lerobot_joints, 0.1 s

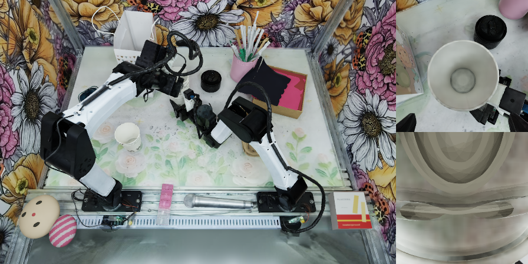R joints 45 141 62 77 8 0, 421 84 49, 80 60 -3, 60 -80 0, 73. L joints -27 90 77 -38 -1 0, 379 114 201, 56 -28 -78, -45 -89 0, 93. Camera -183 24 889, 46 -2 -89, 0 -100 2
{"right_j1.pos": 45.0, "right_j2.pos": 141.0, "right_j3.pos": 62.0, "right_j4.pos": 76.9, "right_j5.pos": 8.0, "right_j6.pos": 0.1, "right_grip.pos": 78, "left_j1.pos": -26.7, "left_j2.pos": 89.7, "left_j3.pos": 76.8, "left_j4.pos": -37.9, "left_j5.pos": -0.5, "left_j6.pos": -0.2, "left_grip.pos": 99}

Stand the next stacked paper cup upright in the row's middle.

{"right_j1.pos": 45.0, "right_j2.pos": 141.0, "right_j3.pos": 62.0, "right_j4.pos": 76.9, "right_j5.pos": 8.0, "right_j6.pos": 0.1, "right_grip.pos": 75, "left_j1.pos": -26.9, "left_j2.pos": 96.0, "left_j3.pos": 79.8, "left_j4.pos": -33.1, "left_j5.pos": -0.5, "left_j6.pos": 0.1, "left_grip.pos": 100}
